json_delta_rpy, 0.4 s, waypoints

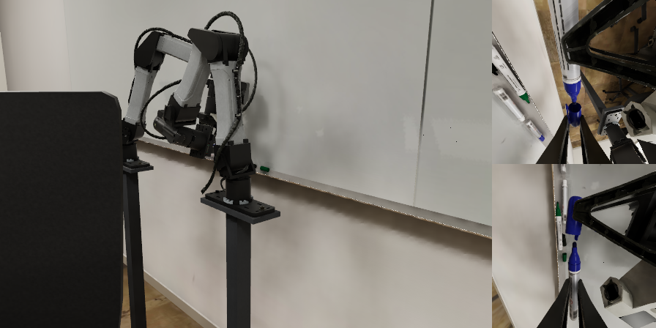R 151 -33 94, 94 12 -32, 32 2 95, 13. L 166 53 100, -17 11 -98, -98 4 17, 17. Camera -624 -1083 330, 63 75 -22, 77 -64 0

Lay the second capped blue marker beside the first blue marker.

{"right": {"position": {"x": -0.1, "y": 3.5, "z": 0.7}, "rotation": {"roll": 0.2, "pitch": 0.0, "yaw": 0.0}, "grip": 0.00}, "left": {"position": {"x": 1.5, "y": -3.3, "z": 3.8}, "rotation": {"roll": -0.9, "pitch": -0.6, "yaw": 0.0}, "grip": 0.00}}
